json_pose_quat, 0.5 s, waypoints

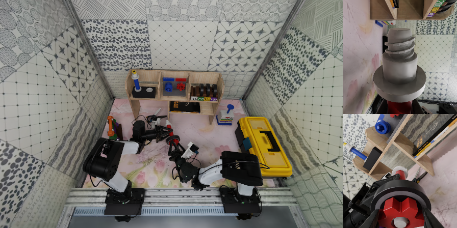R 226 41 177, 97 25 0, 16 -61 -78, 54. L 306 68 174, 24 -97 -10, 3 -10 100, 26. Camera -122 72 881, 62 -1 -78, 0 -100 1
{"right": {"position": [0.226, 0.041, 0.177], "rotation": [0.384, -0.671, 0.223, -0.594], "gripper": 0.054}, "left": {"position": [0.306, 0.068, 0.174], "rotation": [0.666, 0.736, 0.091, 0.081], "gripper": 0.026}}

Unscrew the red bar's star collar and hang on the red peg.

{"right": {"position": [0.220, 0.038, 0.173], "rotation": [-0.010, -0.681, -0.191, -0.707], "gripper": 0.013}, "left": {"position": [0.305, 0.067, 0.174], "rotation": [0.666, 0.737, 0.088, 0.075], "gripper": 0.000}}
